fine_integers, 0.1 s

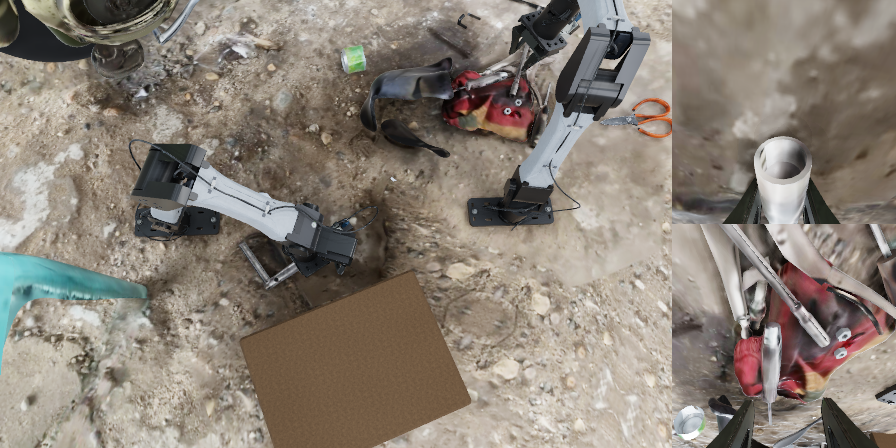R 332 -421 133, -11 22 -97, -89 -45 0, 49. L -104 92 23, -4 6 -100, -84 -54 0, 29. Camera -297 23 1026, 26 0 -96, -3 -100 -1
33157,-42057,13261,-25477,15667,3264,4873,-10408,9160,2333,-27263,14902,947,2887

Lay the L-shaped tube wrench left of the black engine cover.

35511,-41973,10690,-24277,16346,4228,4996,-10481,10228,1262,-26934,14865,1233,0
